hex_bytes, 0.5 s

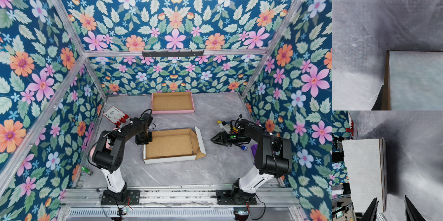R 284 832 400, -81 57 14, 58 81 4, 40. L -150 885 409, 0 100 1, 99 0 10, 10. Camera 910, -1 79 61, 100 2 0

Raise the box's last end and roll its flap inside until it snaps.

7B17339F68F3803827639800800800800800800FFF
